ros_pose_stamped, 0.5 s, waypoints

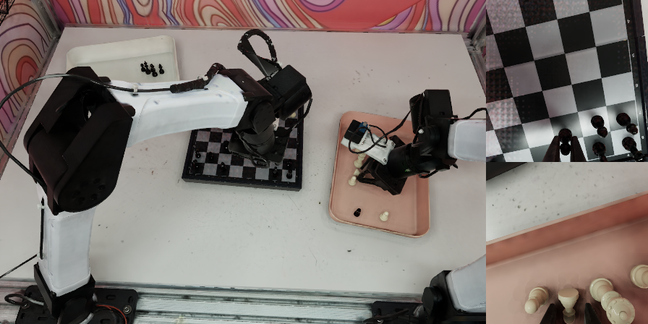R 287 -221 17, 24 44 -86, 88 -48 0, 22. L 302 -9 54, 26 -9 -96, -27 -96 1, 7. Camera -126 1 708, 53 4 -85, 5 -100 -1
right_pose: {position: {x: 0.2873, y: -0.2211, z: 0.0167}, orientation: {x: -0.830, y: -0.493, z: -0.223, w: 0.135}}
right_gripper: {position: 0.0215}
left_pose: {position: {x: 0.3018, y: -0.0085, z: 0.0544}, orientation: {x: 0.981, y: -0.133, z: 0.138, w: 0.025}}
left_gripper: {position: 0.0069}

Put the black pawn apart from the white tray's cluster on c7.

right_pose: {position: {x: 0.2865, y: -0.2221, z: 0.0146}, orientation: {x: -0.831, y: -0.496, z: -0.218, w: 0.128}}
right_gripper: {position: 0.0220}
left_pose: {position: {x: 0.3021, y: -0.0103, z: 0.0448}, orientation: {x: 0.981, y: -0.133, z: 0.137, w: 0.021}}
left_gripper: {position: 0.0000}
